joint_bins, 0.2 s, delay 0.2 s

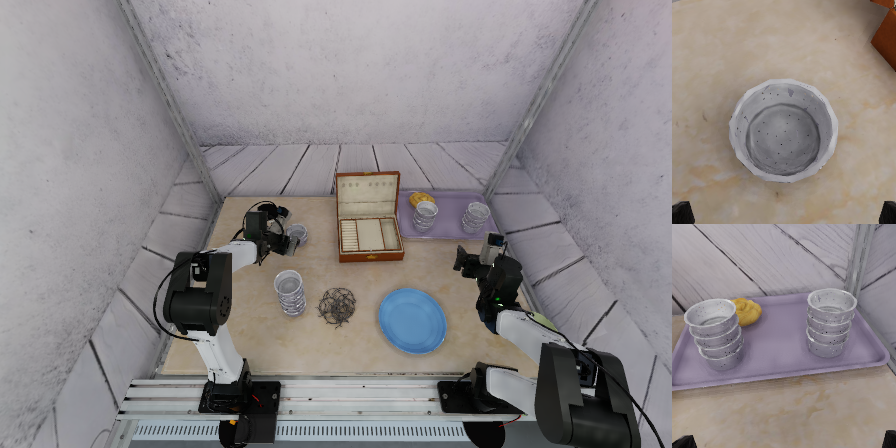R joints -8 67 19 32 -1 1, 354 -359 166, 95 -15 -28, -15 -99 0, 92. L joints -3 104 59 2 18 15, 465 233 92, 67 -33 -67, -43 -90 1, 91. Camera -121 50 851, 65 1 -76, 0 -100 -1

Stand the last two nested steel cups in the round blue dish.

128 128 128 128 128 128 255 128 128 127 128 128 128 255
